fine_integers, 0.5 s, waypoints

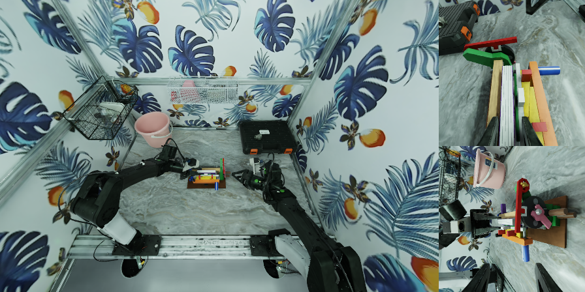R 272 -148 164, 47 79 -39, 6 -47 -88, 50. L 324 47 120, 6 -87 -49, -99 1 -14, 27. Camera -56 -61 808, 63 0 -78, 0 -100 0
27208,-14800,16371,-19990,2357,-5395,5033,32361,4733,12012,15400,-16858,10440,2669

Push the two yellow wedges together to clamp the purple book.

27179,-14792,16346,-19984,2346,-5394,5072,32088,5945,17748,15769,-16708,10192,2674
